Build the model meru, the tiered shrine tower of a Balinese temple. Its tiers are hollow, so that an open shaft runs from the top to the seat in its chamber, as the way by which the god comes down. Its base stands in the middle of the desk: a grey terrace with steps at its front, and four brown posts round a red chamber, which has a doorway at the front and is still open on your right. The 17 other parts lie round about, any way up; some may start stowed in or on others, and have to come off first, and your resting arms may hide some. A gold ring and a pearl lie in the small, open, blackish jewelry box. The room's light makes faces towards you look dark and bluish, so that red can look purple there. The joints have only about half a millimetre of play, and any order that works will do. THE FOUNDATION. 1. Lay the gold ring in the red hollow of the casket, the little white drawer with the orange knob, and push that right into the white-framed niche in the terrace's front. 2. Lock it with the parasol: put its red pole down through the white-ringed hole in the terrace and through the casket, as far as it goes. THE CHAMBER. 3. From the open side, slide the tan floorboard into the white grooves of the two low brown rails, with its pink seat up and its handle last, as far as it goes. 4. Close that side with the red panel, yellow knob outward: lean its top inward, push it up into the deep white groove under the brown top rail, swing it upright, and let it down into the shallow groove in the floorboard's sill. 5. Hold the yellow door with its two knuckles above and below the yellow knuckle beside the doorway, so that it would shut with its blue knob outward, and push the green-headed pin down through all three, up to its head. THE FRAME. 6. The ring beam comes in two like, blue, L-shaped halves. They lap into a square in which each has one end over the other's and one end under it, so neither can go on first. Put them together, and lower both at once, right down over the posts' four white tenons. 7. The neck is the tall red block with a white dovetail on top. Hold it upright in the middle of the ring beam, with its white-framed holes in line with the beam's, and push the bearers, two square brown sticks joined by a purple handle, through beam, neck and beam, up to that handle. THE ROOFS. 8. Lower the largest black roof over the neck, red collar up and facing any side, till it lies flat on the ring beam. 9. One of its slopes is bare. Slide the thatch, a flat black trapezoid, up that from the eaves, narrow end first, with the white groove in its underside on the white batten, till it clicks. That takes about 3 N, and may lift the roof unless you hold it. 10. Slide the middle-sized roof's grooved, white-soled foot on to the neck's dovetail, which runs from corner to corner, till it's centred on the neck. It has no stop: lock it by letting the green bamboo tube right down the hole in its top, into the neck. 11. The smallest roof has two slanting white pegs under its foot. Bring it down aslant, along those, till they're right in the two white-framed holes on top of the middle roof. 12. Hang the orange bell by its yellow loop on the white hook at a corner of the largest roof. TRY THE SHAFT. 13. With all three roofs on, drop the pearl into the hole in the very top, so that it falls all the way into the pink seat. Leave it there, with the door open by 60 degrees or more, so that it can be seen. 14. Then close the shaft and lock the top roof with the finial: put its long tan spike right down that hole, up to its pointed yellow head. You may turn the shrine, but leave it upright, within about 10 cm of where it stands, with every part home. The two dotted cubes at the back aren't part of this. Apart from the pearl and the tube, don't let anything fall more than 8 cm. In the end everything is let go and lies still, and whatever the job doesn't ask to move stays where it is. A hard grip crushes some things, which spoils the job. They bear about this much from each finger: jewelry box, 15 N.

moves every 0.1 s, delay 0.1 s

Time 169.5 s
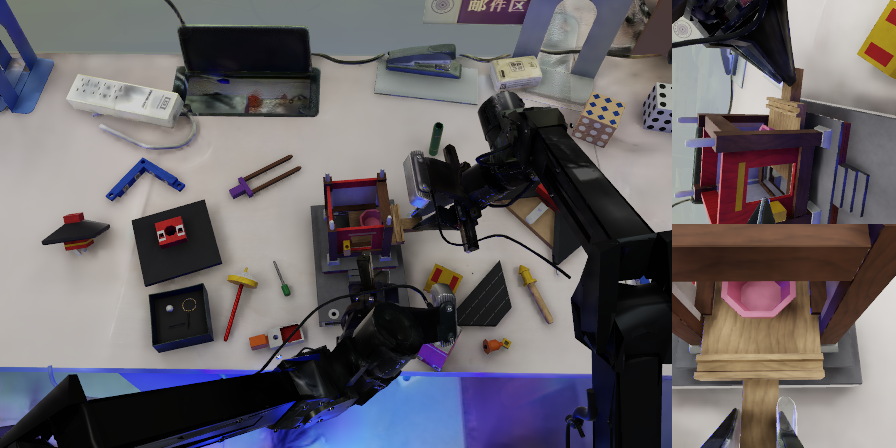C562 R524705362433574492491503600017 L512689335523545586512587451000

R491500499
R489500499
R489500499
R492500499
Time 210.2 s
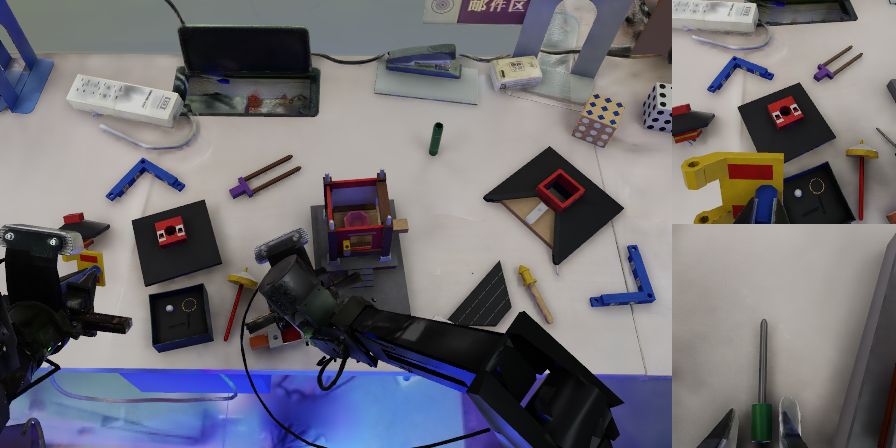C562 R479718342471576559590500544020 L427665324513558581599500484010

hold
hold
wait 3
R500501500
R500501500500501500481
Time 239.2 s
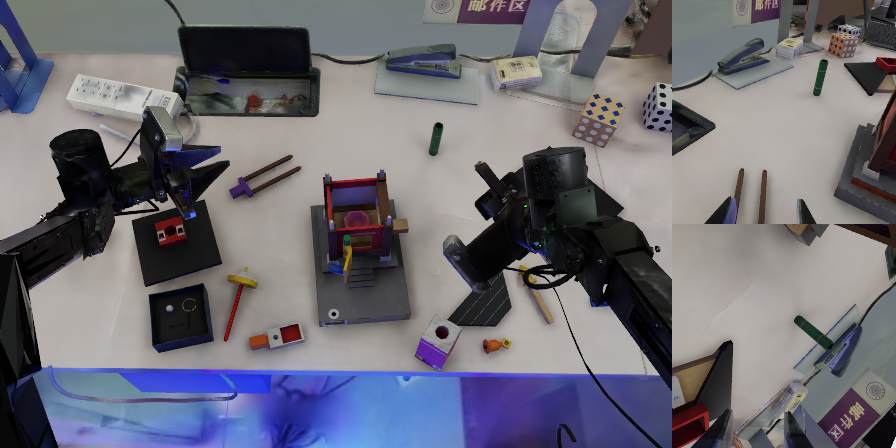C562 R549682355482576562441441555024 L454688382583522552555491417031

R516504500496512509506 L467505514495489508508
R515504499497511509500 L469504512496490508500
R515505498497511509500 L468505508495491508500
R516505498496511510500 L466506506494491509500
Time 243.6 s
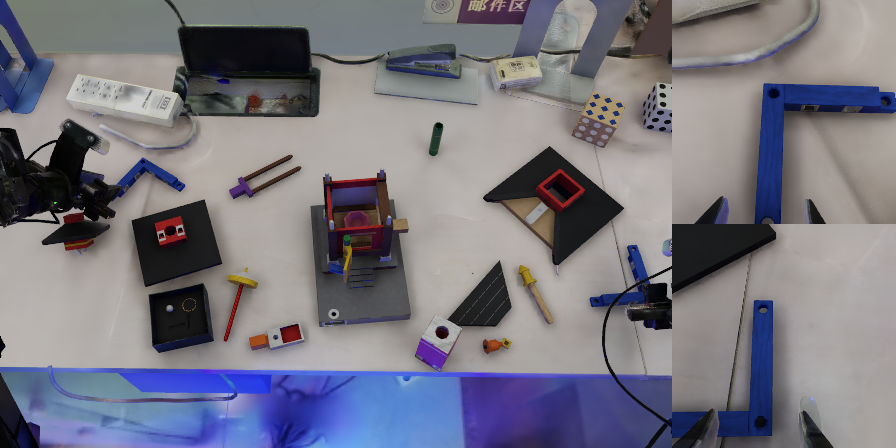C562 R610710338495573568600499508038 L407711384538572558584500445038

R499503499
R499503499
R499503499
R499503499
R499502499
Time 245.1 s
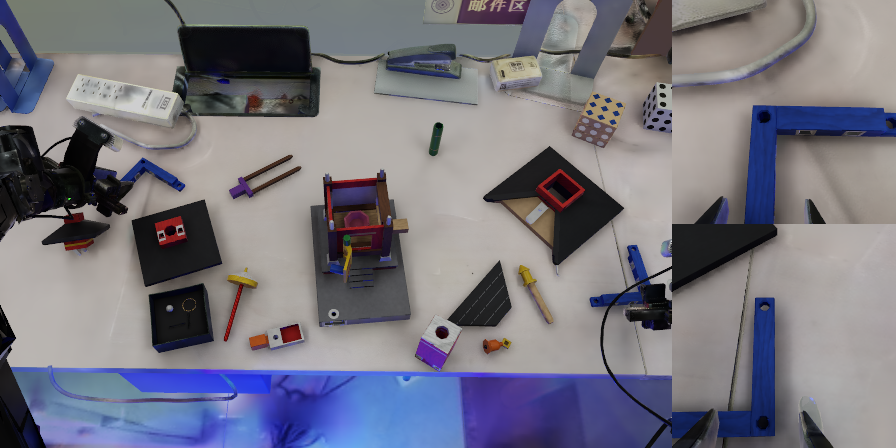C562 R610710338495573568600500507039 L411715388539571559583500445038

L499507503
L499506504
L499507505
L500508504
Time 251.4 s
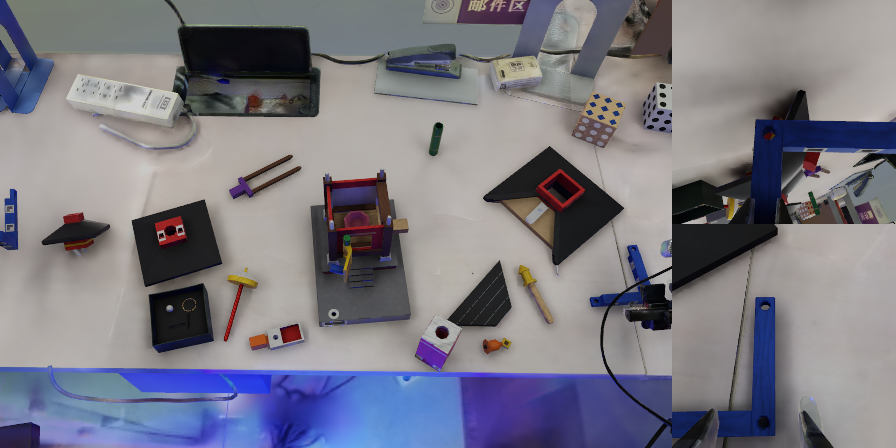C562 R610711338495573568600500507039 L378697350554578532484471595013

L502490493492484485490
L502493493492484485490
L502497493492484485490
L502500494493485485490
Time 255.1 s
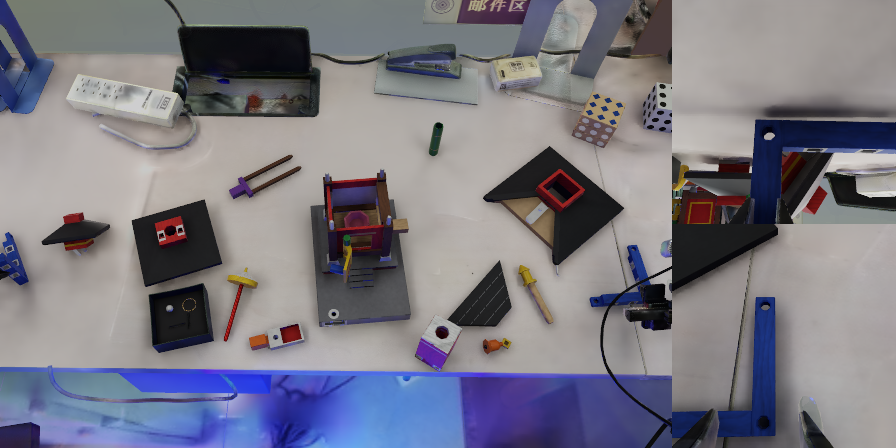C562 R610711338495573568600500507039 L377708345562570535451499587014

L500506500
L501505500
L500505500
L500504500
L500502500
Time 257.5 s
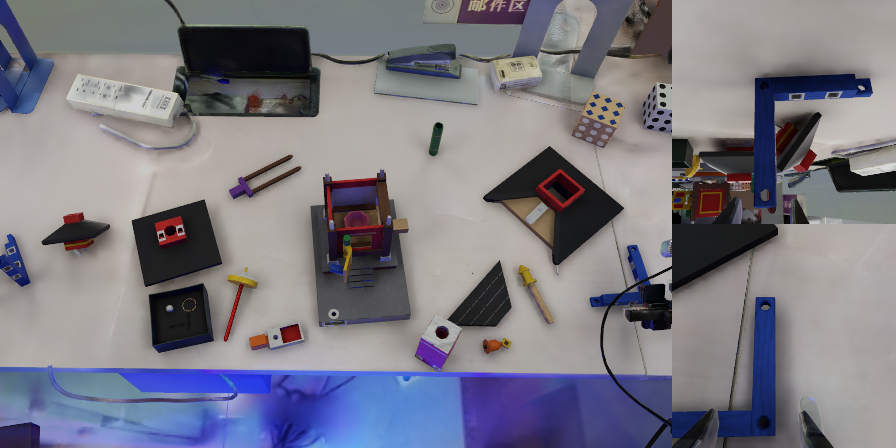C562 R610711338495573568600500507039 L369696341558574535457491590026

L503483503507513518500
L501489503508512519500
L499495503508511519500
L499497505508511519500
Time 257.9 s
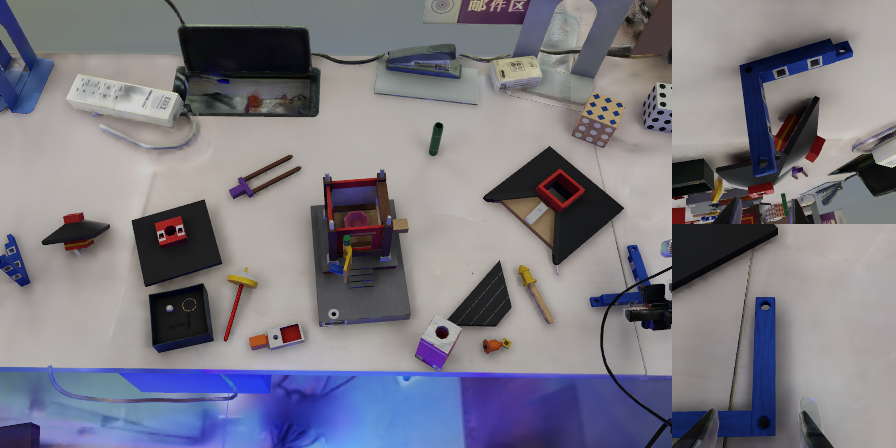C562 R610711338495573568600500507039 L372692343547581534476475594026

L498498506509512520500
L497498505509512520500
L497498505509511520500
L497498506508511521500
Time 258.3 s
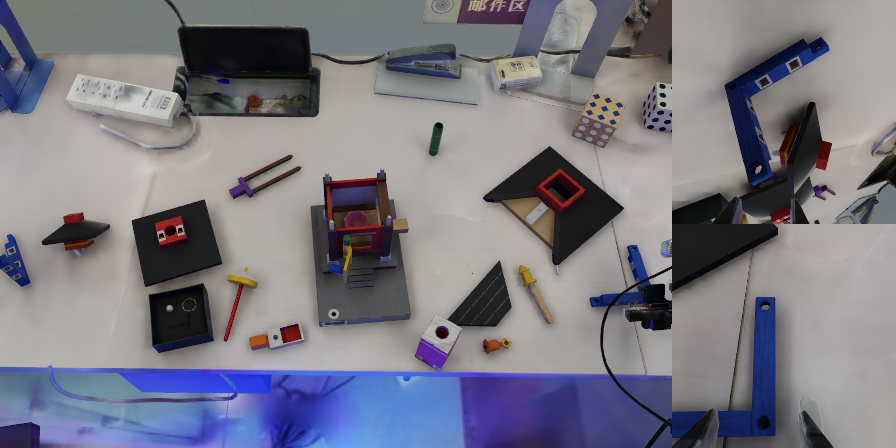C562 R610711338495573568600500507039 L373692344534587536496463593026

L497498507509511521500
L497497506509510521500
L496497506509510521500
L497496506509510522500
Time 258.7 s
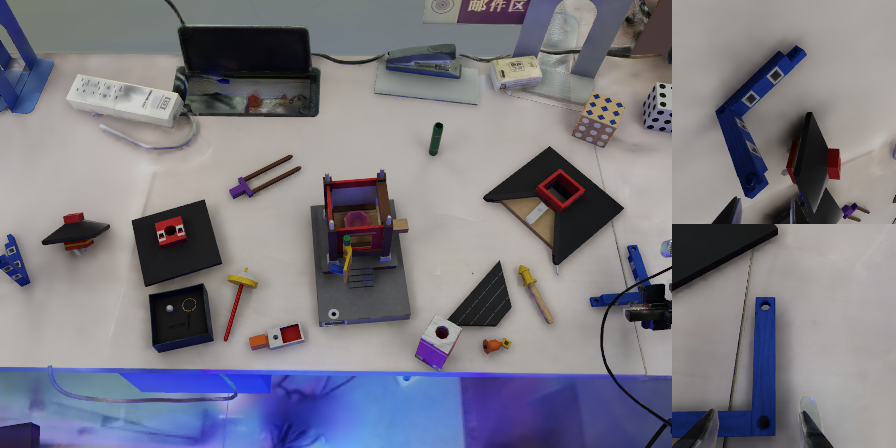C562 R610711338495573568600500507039 L374693345520589541518455588026

L497496506509509522500
L497495506510509522506
L496494506510509522505
L497493505510508522500
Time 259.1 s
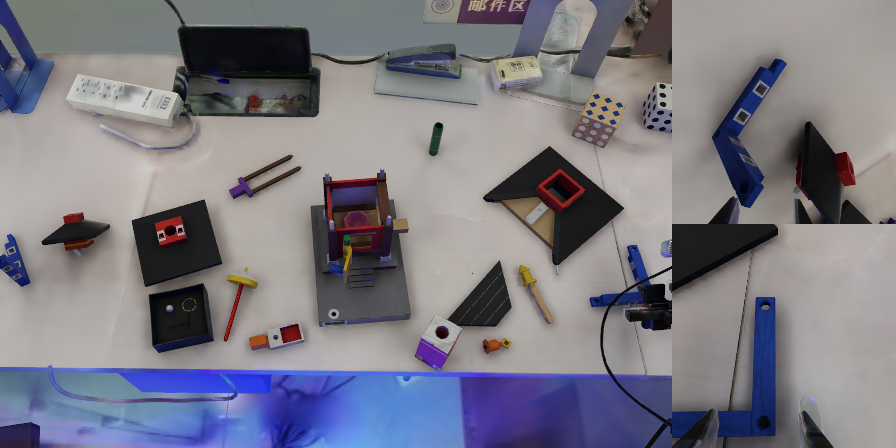C562 R610711338495573568600500507039 L376693346505587549540454579031

L497492504510508523500
L498492504510507523500
L498491504510507523500
L498491503510506523505
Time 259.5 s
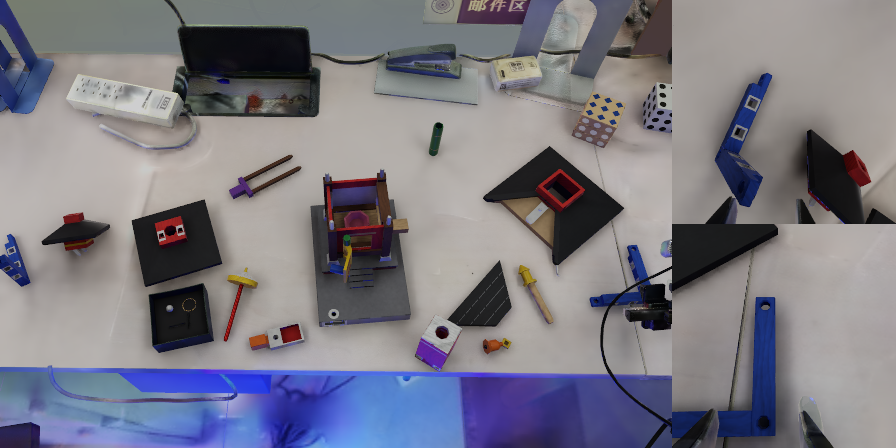C562 R610711338495573568600500507039 L378694345490581557559458569031

L498491502511506523505
L499490500511505523505
L499489499512505523500
L500489498512504524500
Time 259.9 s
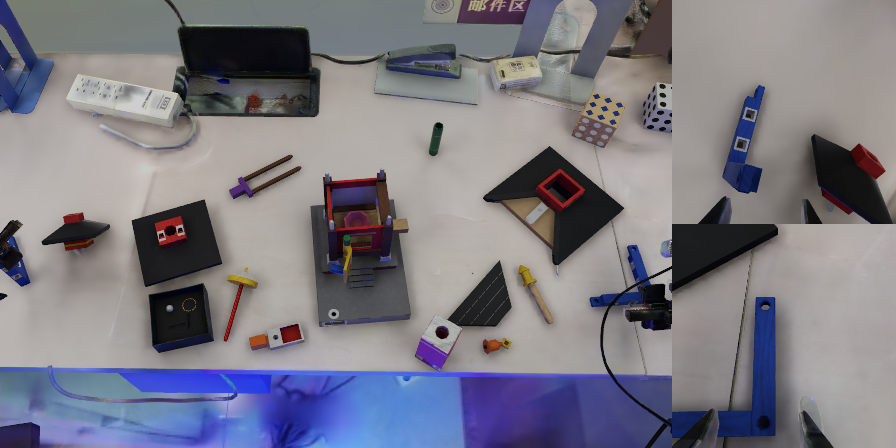C562 R610711338495573568600500507039 L381694343477571567574468559037

L501490497512503524500
L501491495513502523500
L501491492513501523500
L502496488514500523500
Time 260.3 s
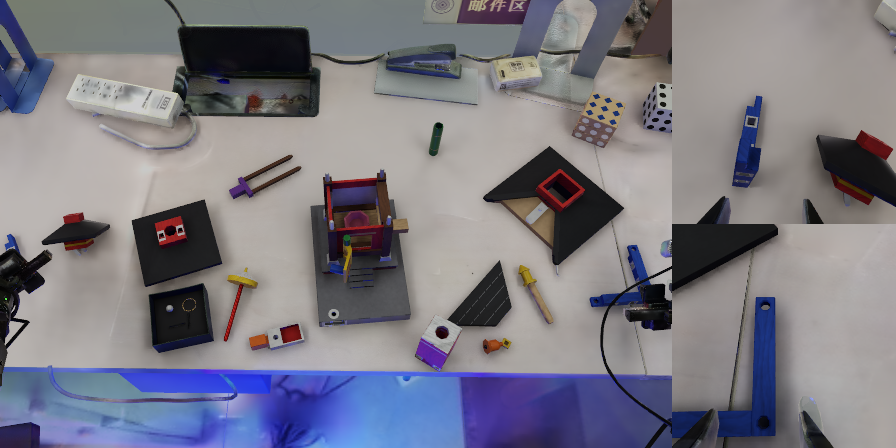C562 R610711338495573568600500507039 L384696339465555576584481552037

L504499485514500523500
L501502486514499522500
L497499490514498520500
L495494494512498515500
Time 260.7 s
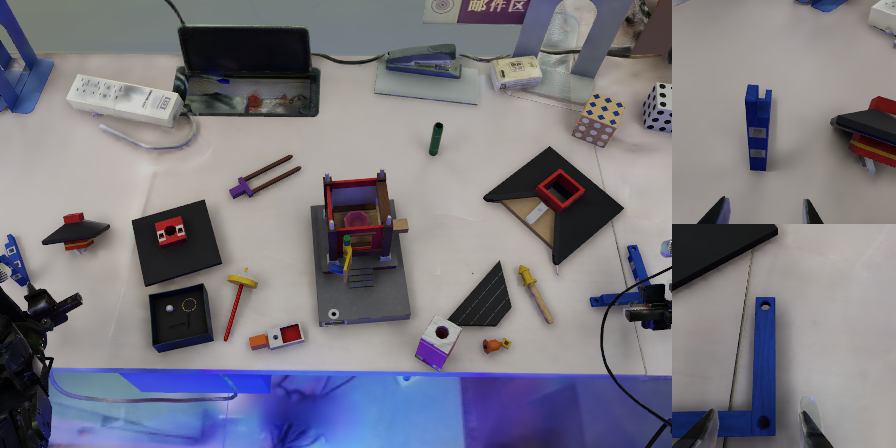C562 R610711338495573568600500507039 L387703332456538582587496549037

L491488504510498509500
L489489511507498505500
L490492511505498503500
L491493509504498503500
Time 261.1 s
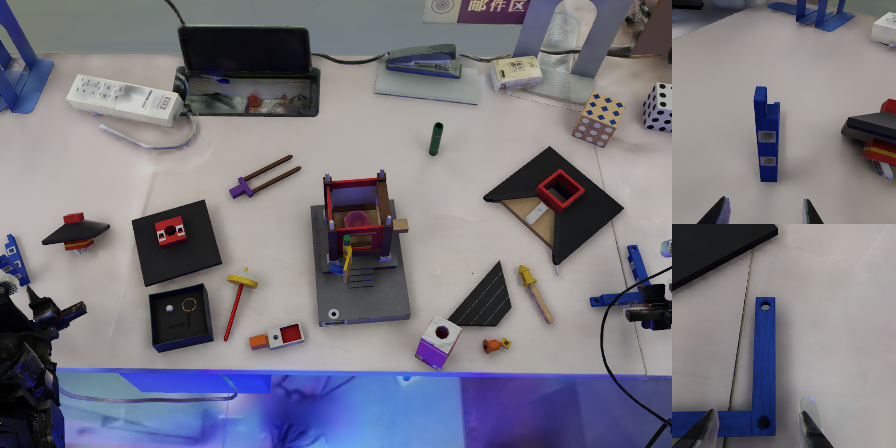C562 R610711338495573568600500507039 L385703335454530583587499549037

L492494508504498503500
L492494507503498502500
L492494507503498502500
L492495507503499502500
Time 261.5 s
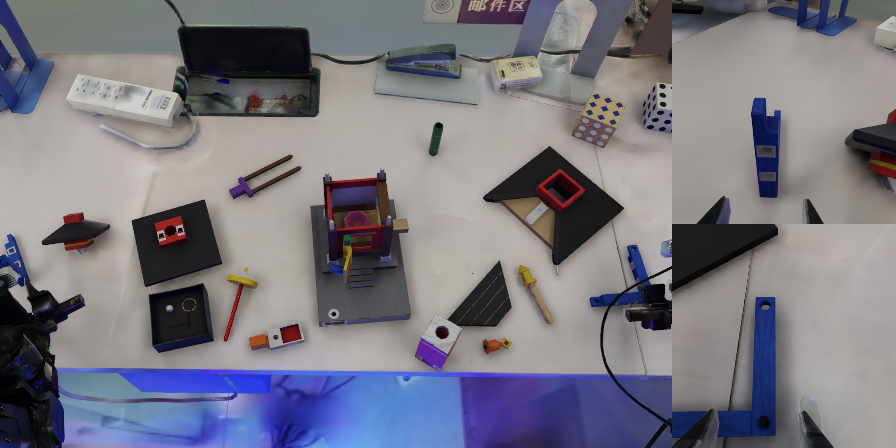C562 R610711338495573568600500507039 L383703337453529583587499549037

L494495504503499502500
L496492502503499502500
L497492501503499502500
L497492501503499501500
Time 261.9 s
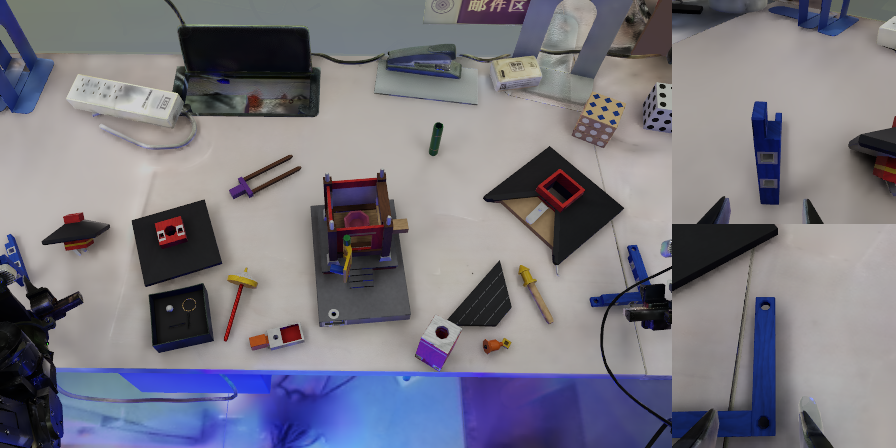C562 R610711338495573568600500507039 L382704338453529583587499549037

L496492501503498501500
L496493501503498501500
L497494501
L498496500
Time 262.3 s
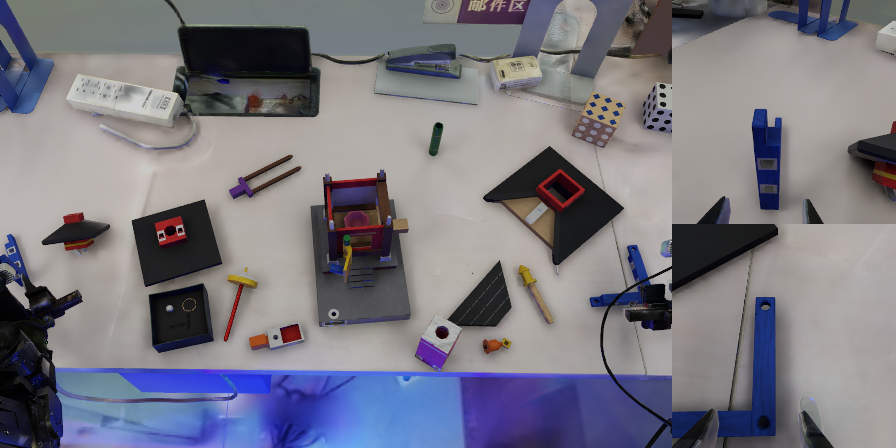C562 R610711338495573568600500507039 L382702338453527584587499549037

L498498500
hold
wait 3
L497501506
L494502510500501501500
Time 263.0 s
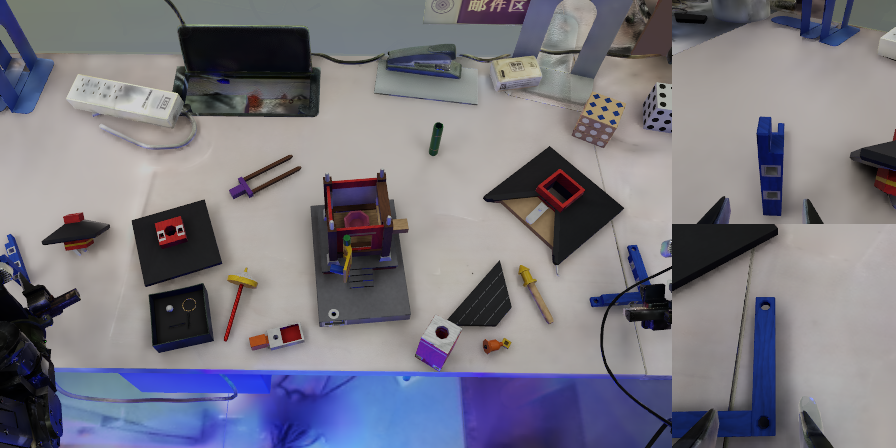C562 R610711338495573568600500507039 L381702339452526584587499550037

L495503509
L497502508
L498502508
L498503507
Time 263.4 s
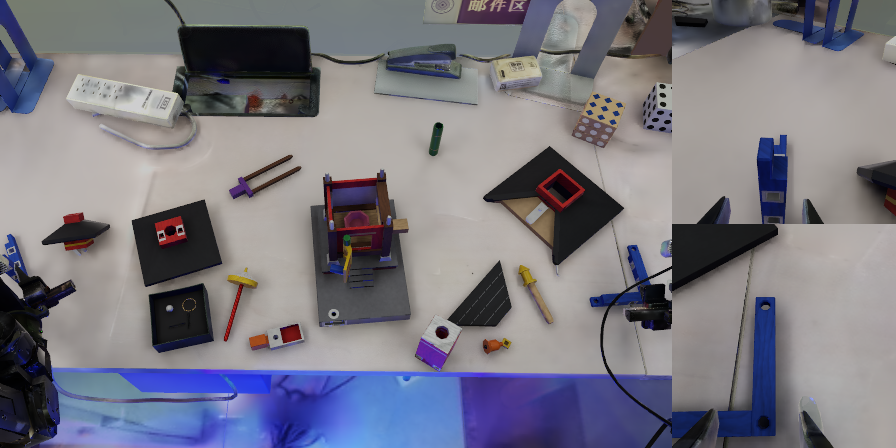C562 R610711338495573568600500507039 L379702342451525584586499550037

L498504506
L498503507
L498503507
L499503505
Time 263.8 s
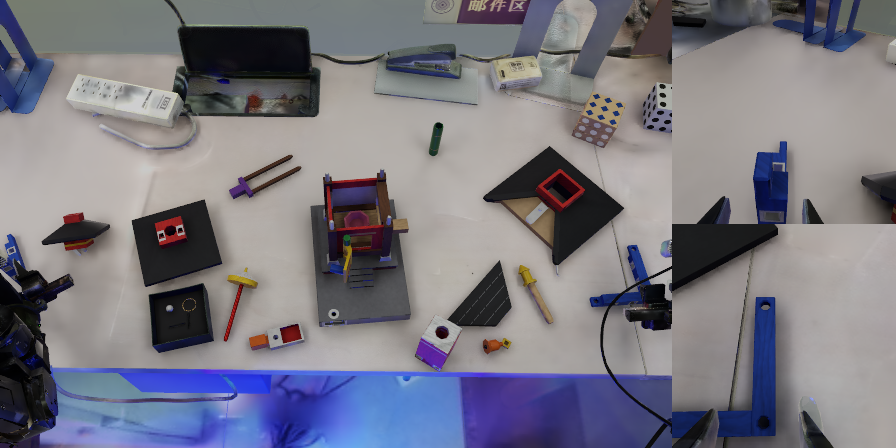C562 R610711338495573568600500507039 L377703345451525584586499550037

L500502502
hold
L502501501499501500469
L502501501499501500469
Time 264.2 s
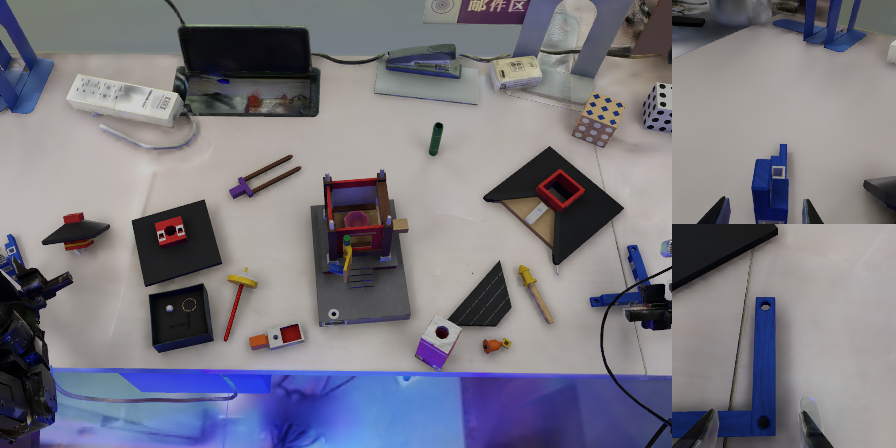C562 R610711338495573568600500507039 L377703345451526584586499550024

L502501500499501500482
L502501500500501500493
L502501500500501500493
L501501500500501500493
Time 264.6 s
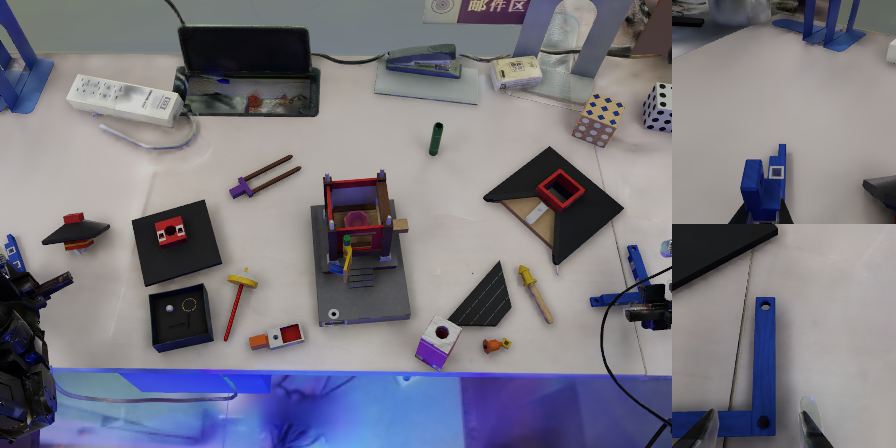C562 R610711338495573568600500507039 L377703345452526584587499550014

hold
hold
hold
hold
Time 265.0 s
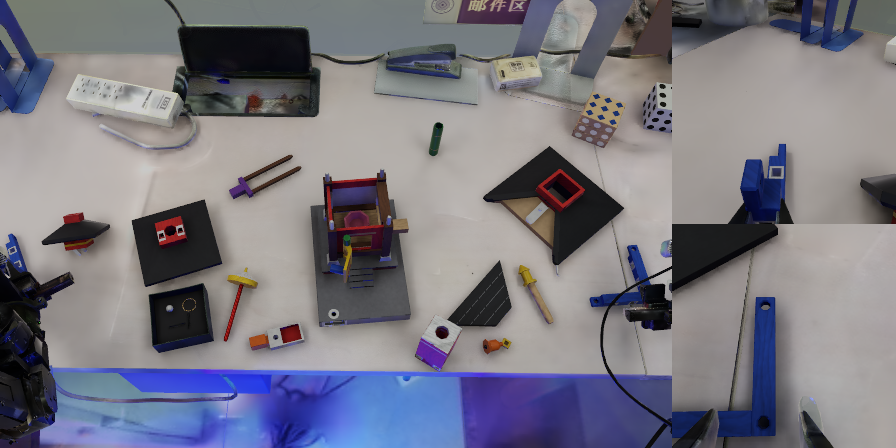C562 R610711338495573568600500507039 L378703345452526584587499549014

R500506505
R500511510
R500511511
R502507511
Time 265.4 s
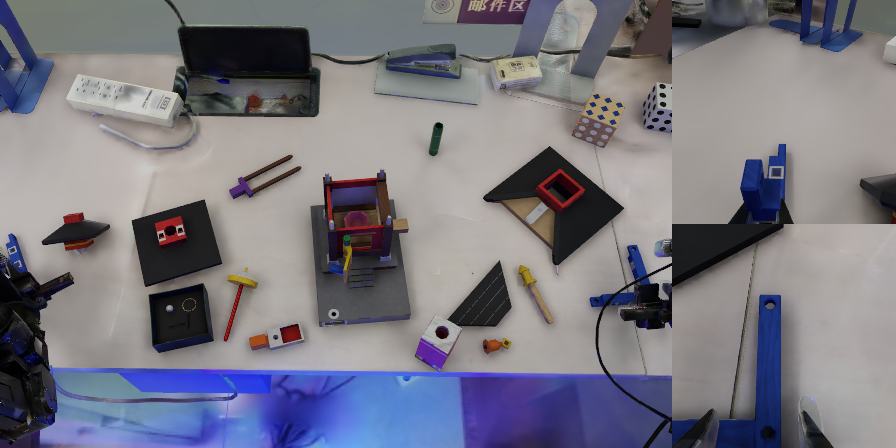C562 R609714340493574567600501508039 L378703345452526584587499549014

R503505510
R503504509
R503504507
R503502505
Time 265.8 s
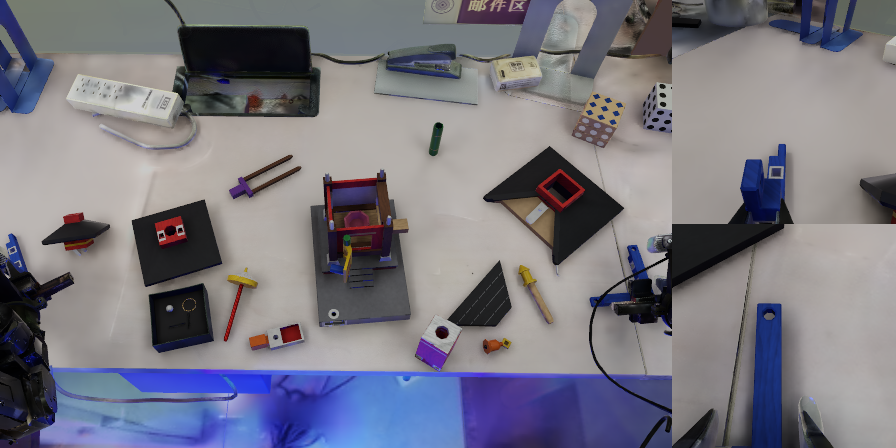C562 R609717343494573568600501508039 L378703345453525584587499549014

R502502505
R502503507
R502503506
R503501504
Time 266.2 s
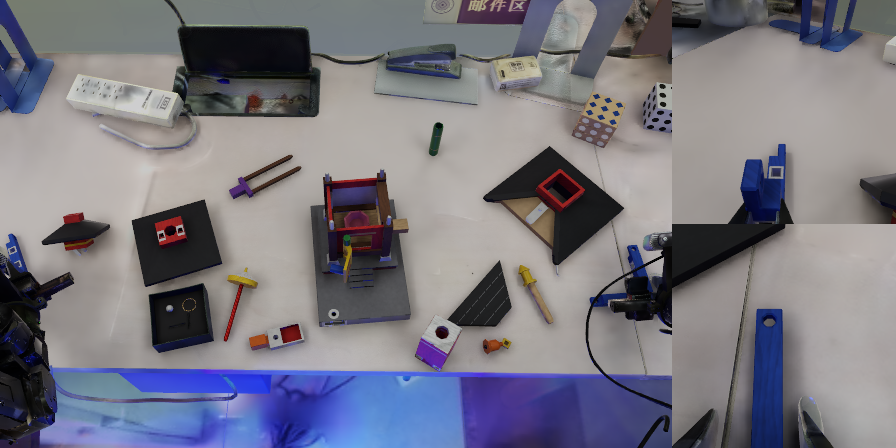C562 R609718344494573568600501508039 L378703345453525584587499549014

R503500502
R503500502500501500468
R503499501500501500468
R502499501500501499481
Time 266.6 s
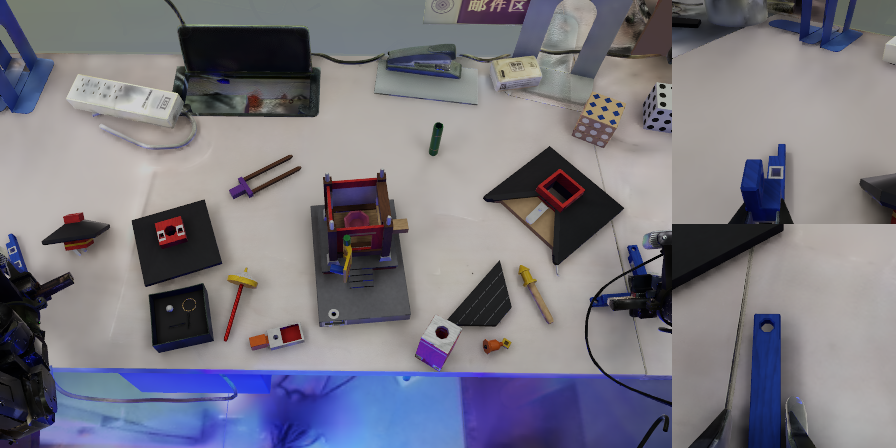C562 R609718345494573568600501508013 L378703345453525584587499549014

R501500500500501499494
R502500500500501500494
R501500500500501500494
hold
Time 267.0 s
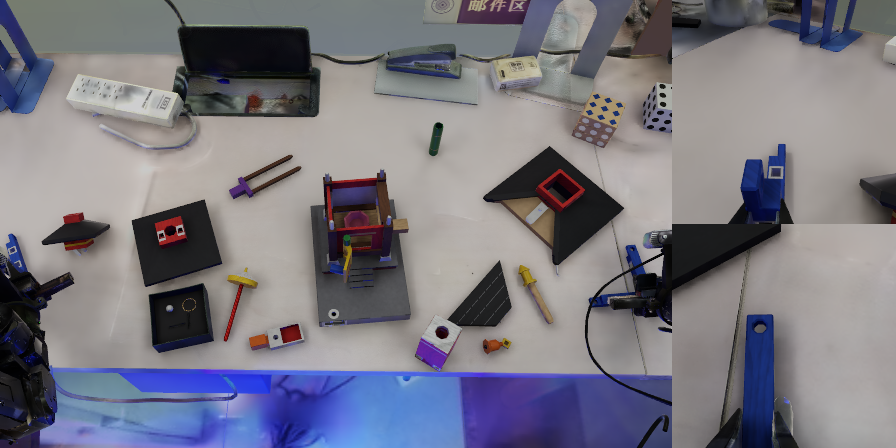C562 R609718345494573568600501508013 L378703345453525584587499549014

hold
hold
hold
L500490501
L500479502
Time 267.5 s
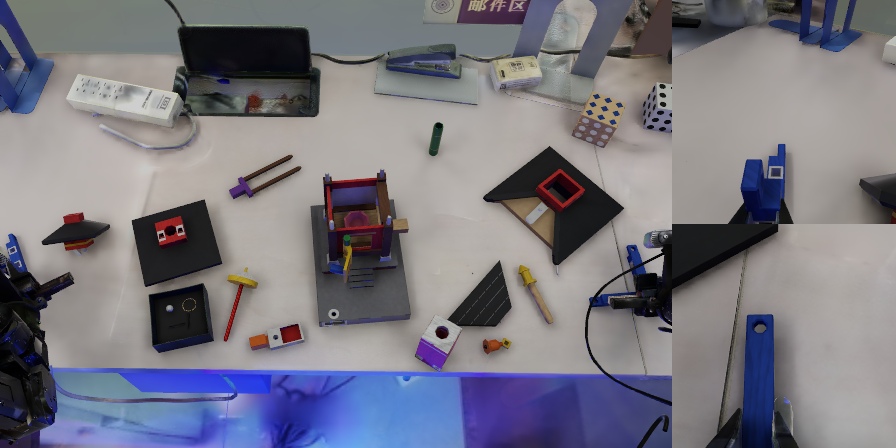C562 R609718345495573568600501507013 L378703345453527584587499549014

L502467504500501501490
L504460506501503502490
L506461507500504502490
L514465512499508504490
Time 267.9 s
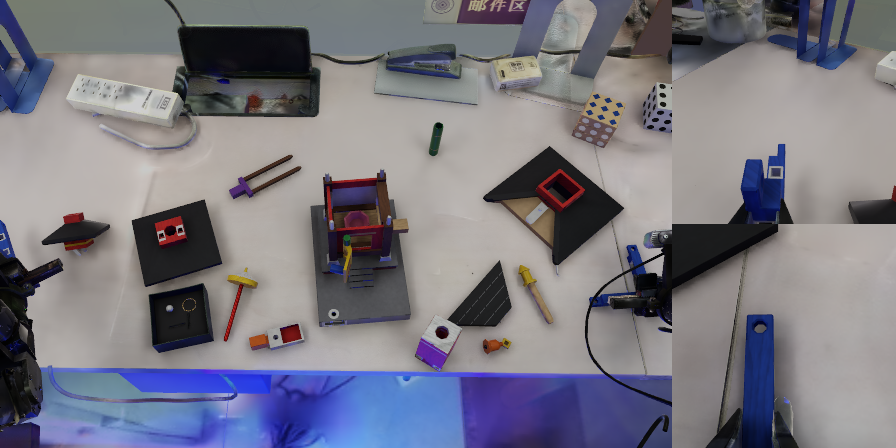C562 R609718345495573568600501507013 L378690346454526585588501548014

L521468516498512507490
L521473516499512507490
L524475518500514509490
L527476520500516511490
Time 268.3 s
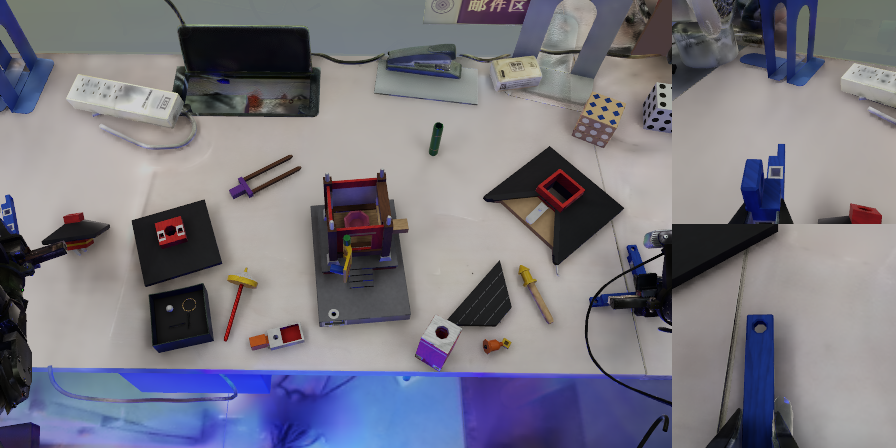C562 R609718345495573568600501507013 L385682352464526589593509535014

L521480515501512508490
R500489500 L523481514502512509490
R501479500 L527480517502515511490
R495470506 L530479518503516511490
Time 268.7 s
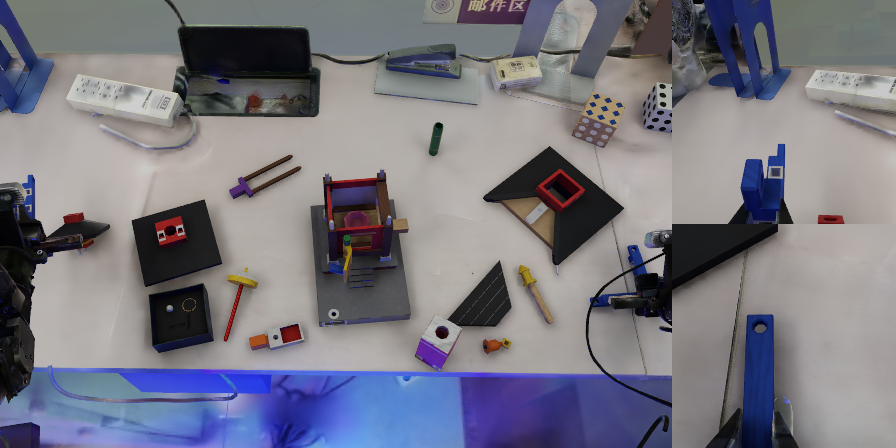C562 R609715345495573568600500507013 L394677357477524594596520518014

R489468511499499500490 L528482516503515510490
R486469511 L524485513502513509490
R482473513497500501490 L524485512503512509490
R478477514496500502490 L525485511504512509490
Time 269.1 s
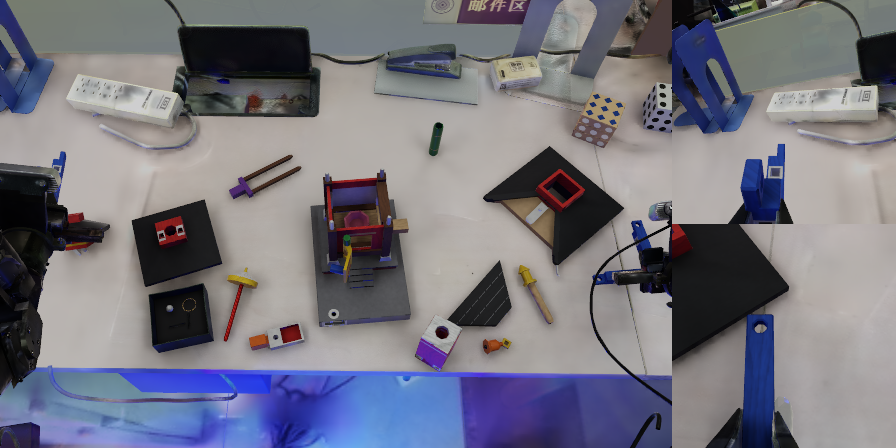C562 R605703350495574567600499507014 L403674362490522597595531502014

R475478516496500502490 L525485511504513509490
R473480516497501501490 L525483510505513509490
R471482516497501500490 L526484510505513509490
R470483515 L527485509505512509490
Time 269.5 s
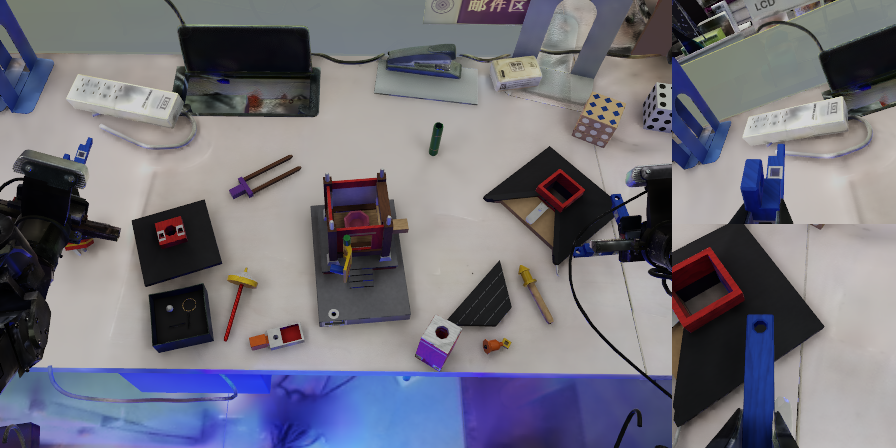C562 R594695356495577564600500508014 L412672365503521598591540489014

R482490509 L517487506504508506490
R481492508498501500490 L517487505505508506490
R475490510 L521487506505510507490
R466485513 L526485507506512508490
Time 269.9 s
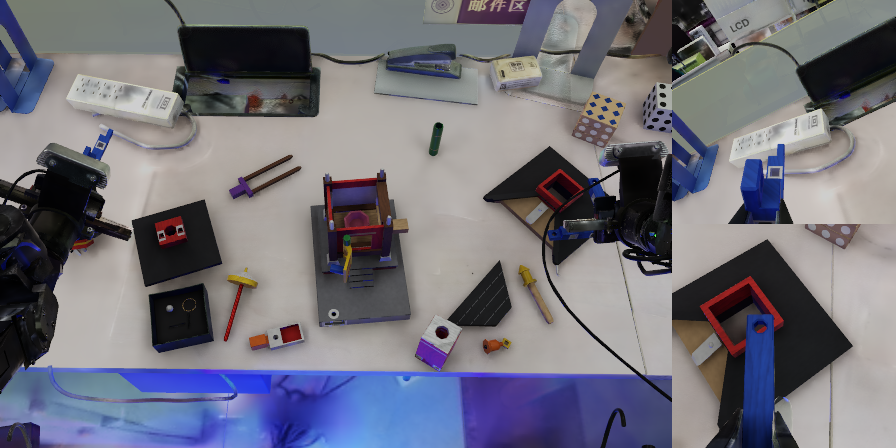C562 R585691360496578563600499508014 L418671367512519597586548480014

R480491508 L518486505506509506490
R481492506498501500490 L518487504506509506490
R475490507 L521485505507510507490
R465486509 L526483506508512508490
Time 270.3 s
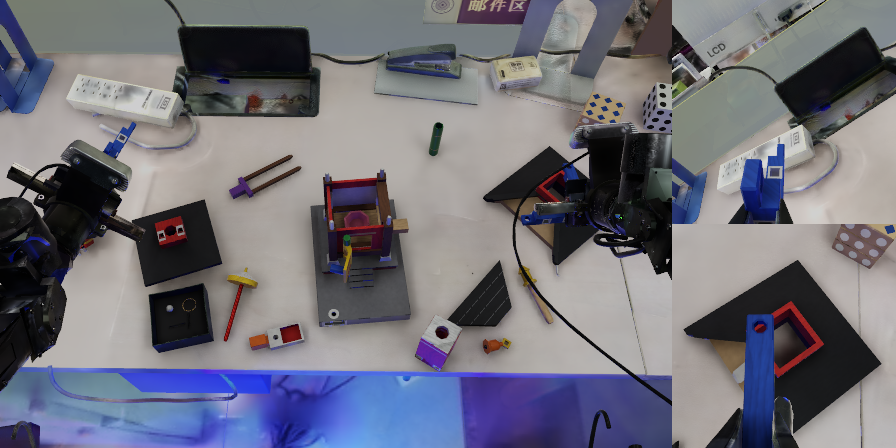C562 R575687364496578562600499508014 L425669369521518596579555472014

R479491505 L519485504506508505490
R480492503 L519485503506508505490
R474490504500502499490 L521486503507509507490
R464486505 L526486503508512508490
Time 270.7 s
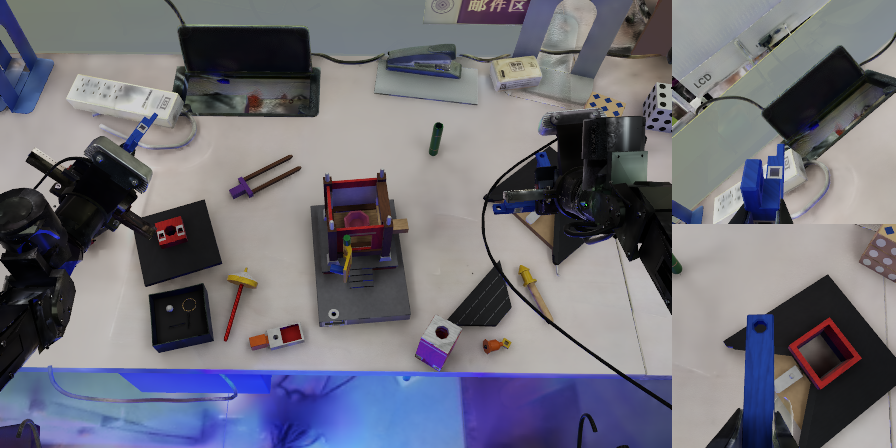C562 R565683365496578562600498508014 L431667370530516594571562467014

R478491503 L518488501506509505490
R481492501501501499490 L518486501507508505490
R474490501 L522486501508509506490
R463486501 L527485501509512507490
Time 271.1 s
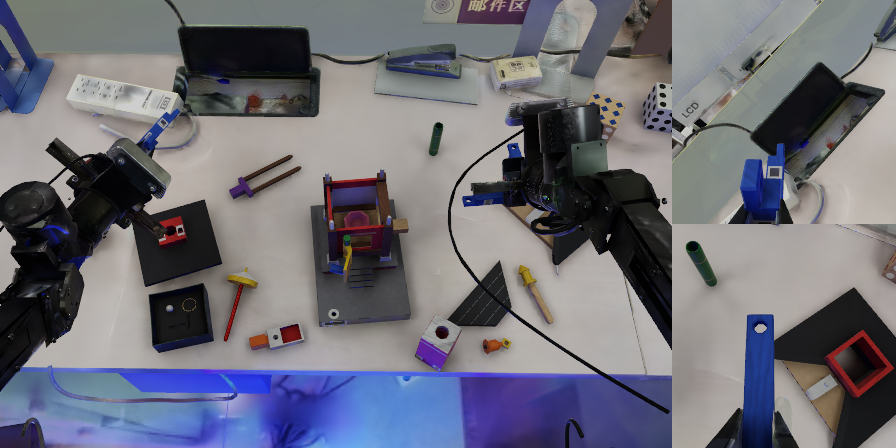C562 R554679366497578563600497509014 L438667371539515591563568462014

R478491501 L519486501508509505490
R481493498501502500490 L518486500508508505490
R475491497502502500490 L521486500509509506490
R463487496 L527485499510512507490
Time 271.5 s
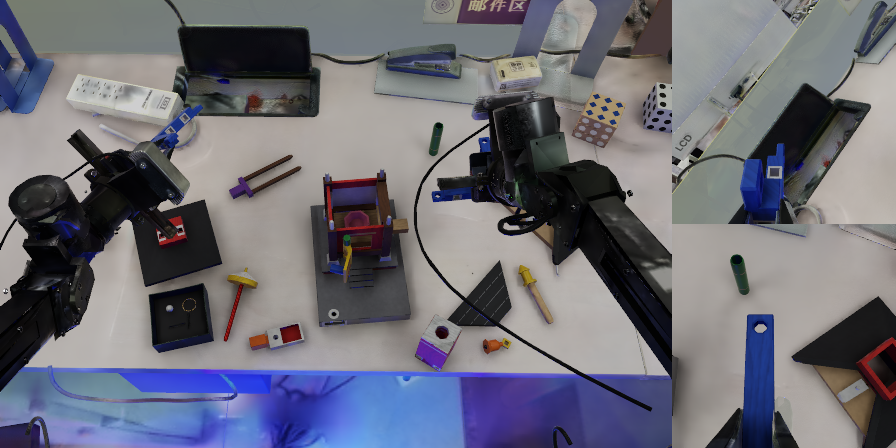C562 R544676365497577564600497508014 L445665371548513587553575460014

R464488495503501500490 L527486498510512507490
R466490492503501500490 L527486497510512507490
R467491492503501500490 L526486497511512506490
R467495491503502501490 L526487496511512506490
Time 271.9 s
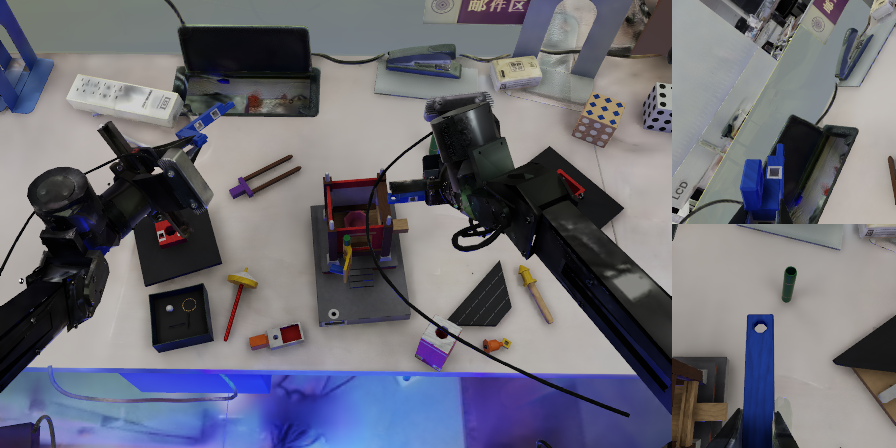C562 R529672362496574567600497510014 L455664370559511580541582459014

R467500489504502501490 L527487495511512506490
R468502489504501501490 L526487494511512506490
R476511493503501501490 L529487493513513507490
R485520496503502501490 L533488491515515508490
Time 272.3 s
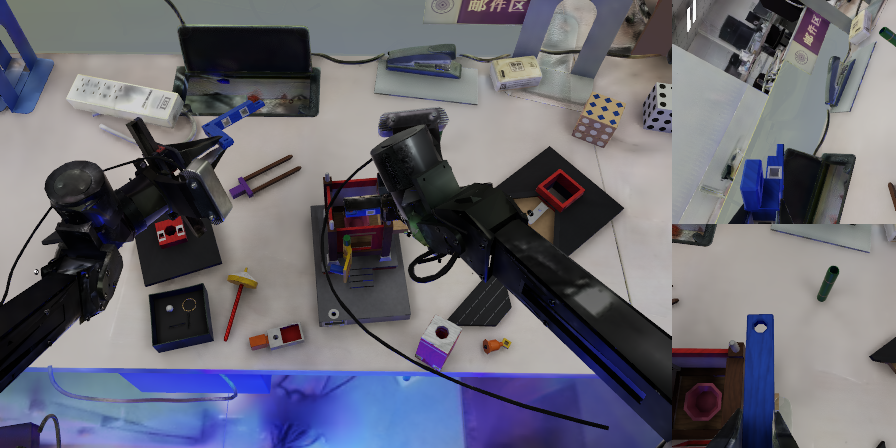C562 R517673357495572569599498510014 L464663368569509572528588463014

R494514500 L535488489516516508490
R497502503 L535489487517517507490
R499496504 L534491486517517506490
R500497503 L534493485517516506490
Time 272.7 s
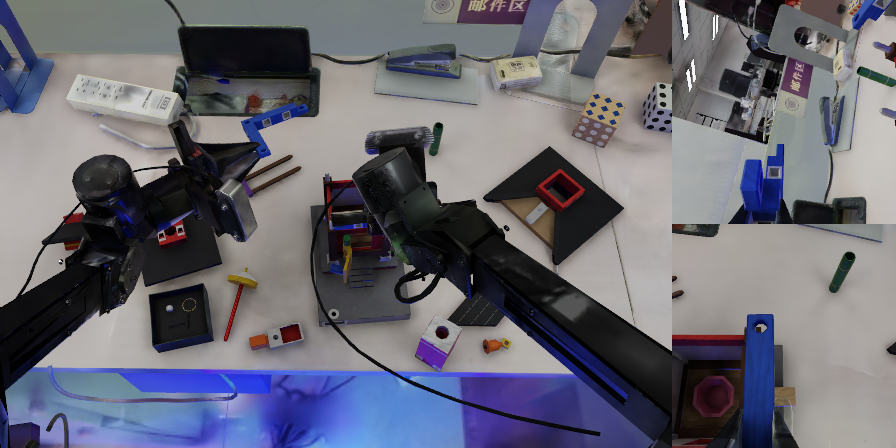C562 R515677356495572570600498509014 L476663364582505558512596473014

R500497502 L533496484518516506490
R500498502 L532500484518516505490
R500498502 L527507485516514504490
L521509487514511502490
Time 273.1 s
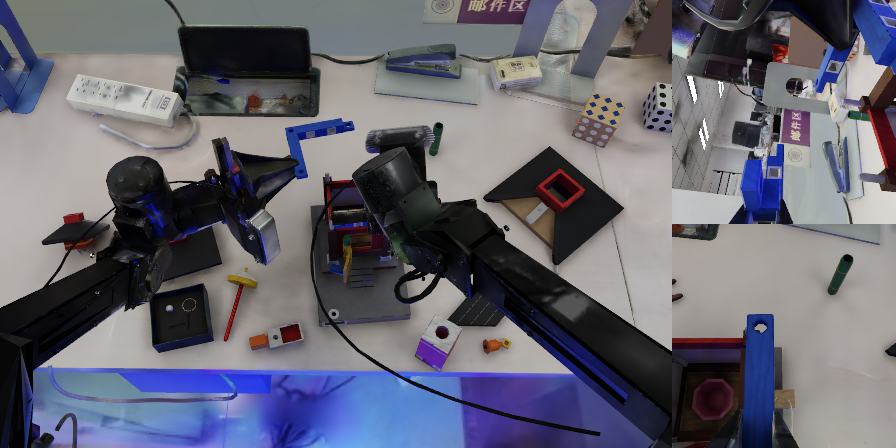C562 R516677357496571570600498508014 L488666359591503542502599489014

L516508489512508501490
L512505491510507501490
L507504494507504500490
L504504496505503499490
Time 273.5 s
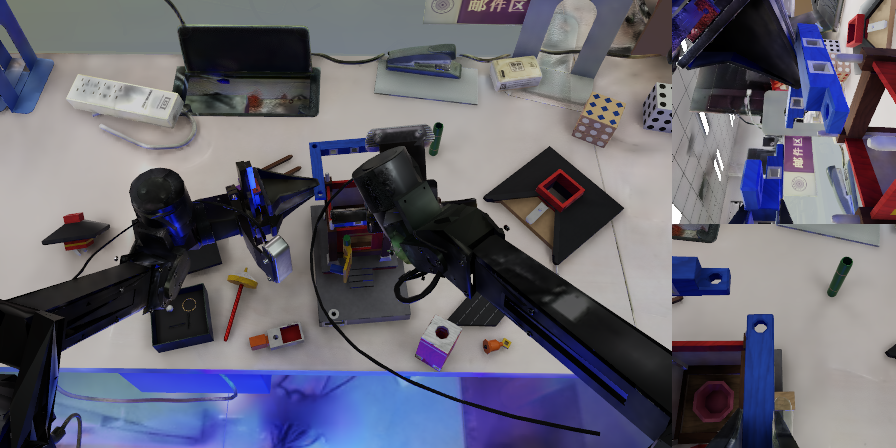C562 R516677357496571571600498508014 L492672356594502535499600498014

L503503497503502499490
L503501498503501499490
L502501498503501499490
L502502498503501499490
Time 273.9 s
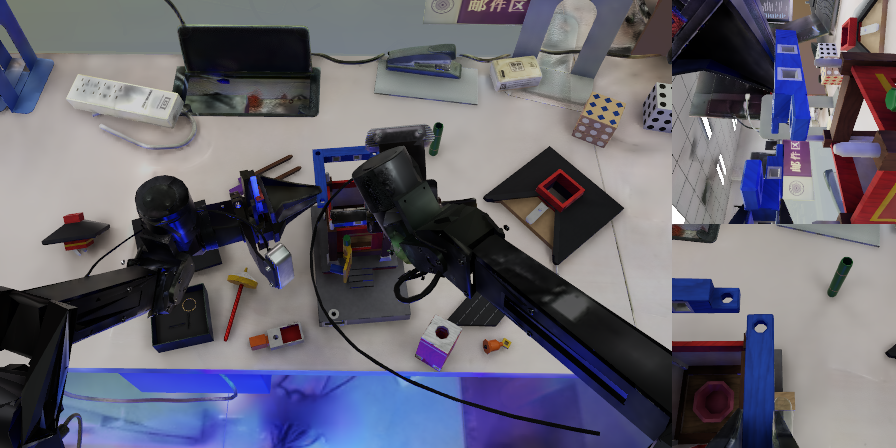C562 R516677357496571571600498508014 L492675356594501535499600498014

L502501498503501499490
L502499498503501499490
L502496498
L502495498
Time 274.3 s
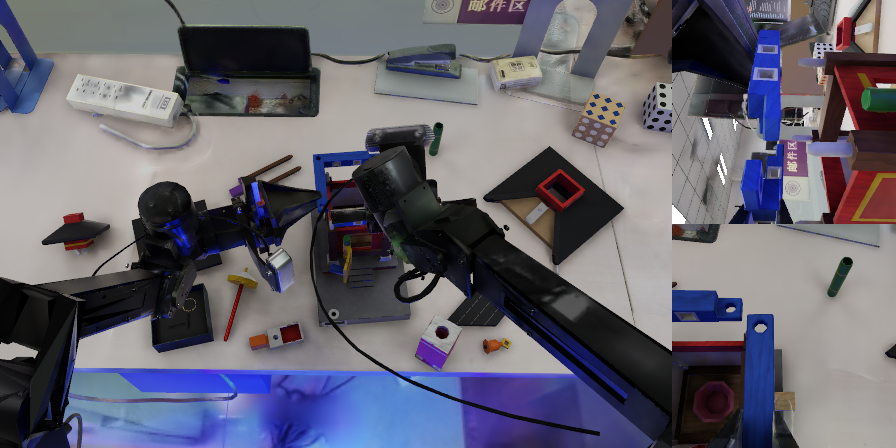C562 R516677357496571571600498508014 L492677356594501535499600499014

L502494498
L502494498
L503495498
L503495498
L501495499
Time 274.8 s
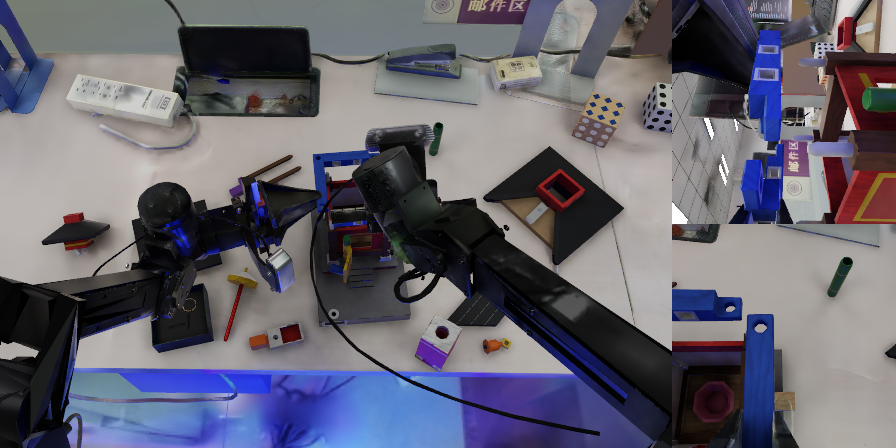C562 R516677357496571571600498508014 L492677356594500535500600500014

L501497499
L501497499
L501497500
L500498500
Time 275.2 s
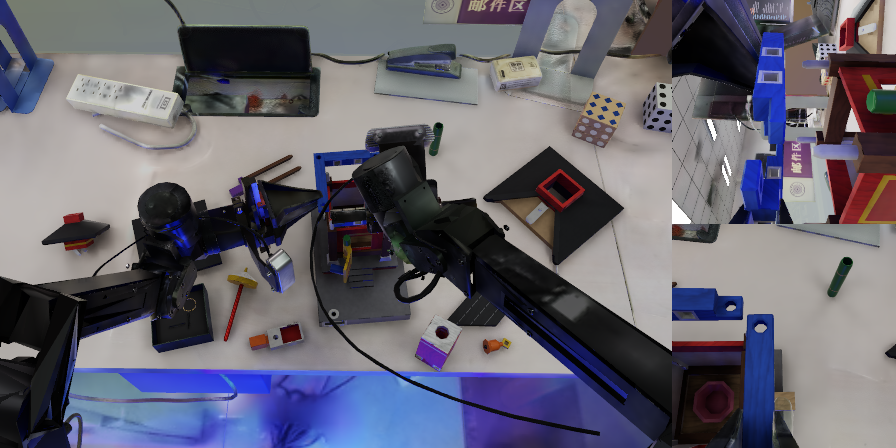C562 R515677357496571571600498508014 L492676356594500534500600501014

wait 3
R500501500
L500500500499500501490
R500502500 L501501500
R500502500 L501503500
R501503500 L501504499
R501503500 L500504500499500502490
